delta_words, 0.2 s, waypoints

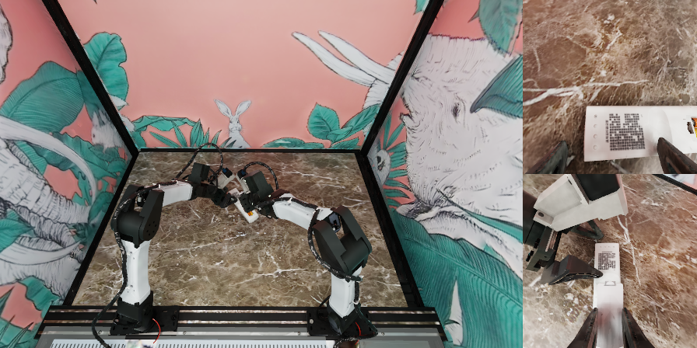R -56 776 521, -41 72 56, 82 1 58, 24. L -132 856 585, 66 68 32, 58 -19 -79, 83. Camera 880, 0 77 63, 100 0 0

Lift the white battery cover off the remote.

R right 4 down 32 near 8 tipnear 4 tipright 3 close 5 L right 6 up 30 away 8 tipaway 4 tipright 1 open 1
